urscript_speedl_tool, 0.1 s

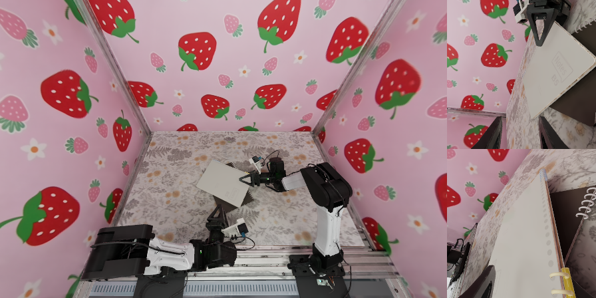R 101 753 422, -96 26 12, 27 72 64, 62. L -12 679 230, 15 15 98, 29 94 -19, 40. Camera 799, 0 77 64, 100 0 0

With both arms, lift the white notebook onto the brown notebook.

speedl(in_tool([0.030, 0.032, -0.008, 0.03, -0.05, 0.02]), a=5) # right
rq_move(88) # right
speedl(in_tool([0.007, -0.003, -0.002, 0.01, 0.01, -0.07]), a=5) # left
rq_move(148) # left
